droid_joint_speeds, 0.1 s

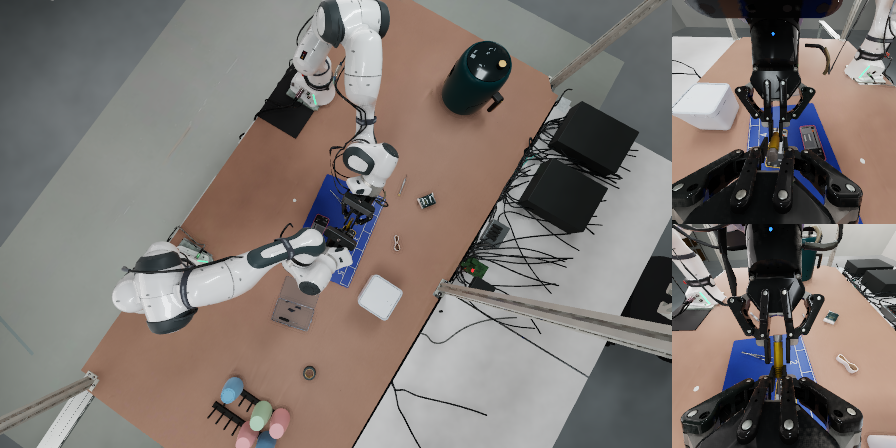R joints 11 22 31 -114 56 151 -99, 477 -6 194, -2 70 -71, 100 2 0, 14. L joints 3 23 -49 -119 -51 159 95, 475 21 210, 2 -71 -71, -100 -2 0, 28. Camera 513 -136 1423, -7 10 -99, 84 54 0

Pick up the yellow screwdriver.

[0.00, 0.00, 0.00, 0.00, 0.00, 0.01, 0.00, 1.00, 0.02, -0.01, -0.01, -0.01, -0.02, -0.02, 0.01, 1.00]
